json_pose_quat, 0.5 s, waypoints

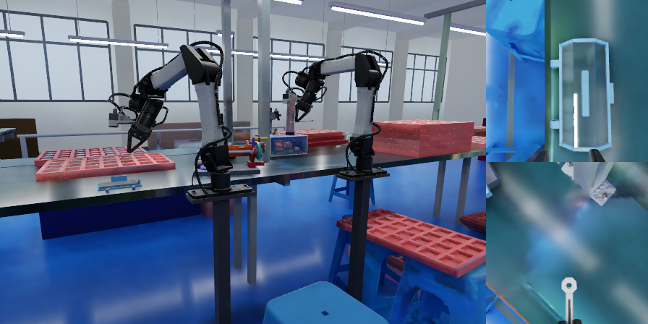R 324 -208 221, 29 31 -91, 69 -72 -3, 4. L 244 552 137, -16 51 -85, 98 1 -18, 25. Camera -882 649 288, 89 -42 -18, -43 -90 0
{"right": {"position": [0.324, -0.208, 0.221], "rotation": [0.093, -0.907, -0.361, -0.195], "gripper": 0.004}, "left": {"position": [0.244, 0.552, 0.137], "rotation": [0.249, -0.692, -0.666, -0.124], "gripper": 0.025}}

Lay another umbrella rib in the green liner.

{"right": {"position": [0.315, -0.002, 0.231], "rotation": [0.139, -0.814, -0.518, -0.223], "gripper": 0.000}, "left": {"rotation": [0.249, -0.692, -0.666, -0.125], "gripper": 0.024}}
